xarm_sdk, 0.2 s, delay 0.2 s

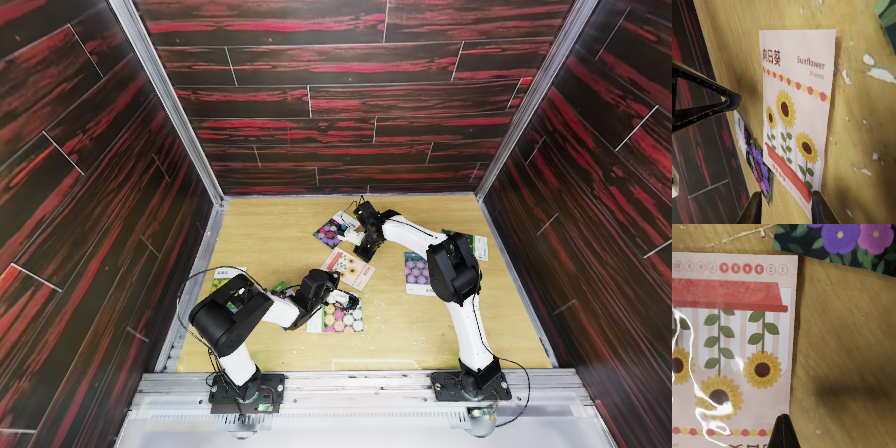R 409 -27 45, 13 27 -95, 87 -49 -2, 0. L 316 59 51, 72 -46 -52, -44 28 -85, 31. Camera -126 50 892, 63 1 -78, -1 -100 -2
right.set_servo_cartesian([408.5, -26.9, 45.1, -178.9, -17.3, 60.0])
right.set_gripper_position(0)
left.set_servo_cartesian([316.3, 58.9, 51.0, -121.3, 0.1, -122.9])
left.set_gripper_position(281)

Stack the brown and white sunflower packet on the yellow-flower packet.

right.set_servo_cartesian([408.6, -27.8, 44.0, -179.5, -17.1, 60.2])
left.set_servo_cartesian([311.9, 63.2, 45.1, -122.7, -0.1, -123.2])
left.set_gripper_position(287)
